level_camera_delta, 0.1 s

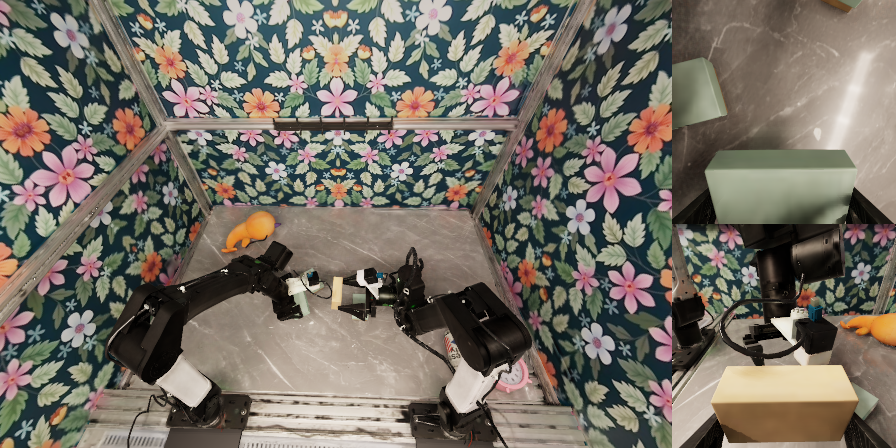R 1 698 364, -100 5 7, 8 2 100, 75. L -142 783 380, 37 93 6, 29 -6 -96, 81. Camera 853, -2 74 67, 100 3 0

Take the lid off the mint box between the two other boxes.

R500500500500500500497 L477515496493491529497
